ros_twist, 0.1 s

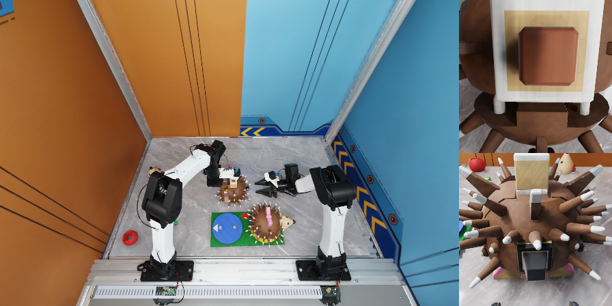R 350 -79 55, 0 98 -17, 100 0 1, 44. L 341 113 101, 1 -17 -99, -100 -6 0, 7. Camera -124 56 884, 65 0 -76, 0 -100 -1

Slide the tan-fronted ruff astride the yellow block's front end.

right_twist: {linear: {x: 0.000, y: 0.000, z: 0.000}, angular: {x: 0.00, y: 0.00, z: 0.00}}
right_gripper: {position: 0.044}
left_twist: {linear: {x: 0.002, y: 0.005, z: 0.002}, angular: {x: 0.00, y: 0.00, z: 0.00}}
left_gripper: {position: 0.000}
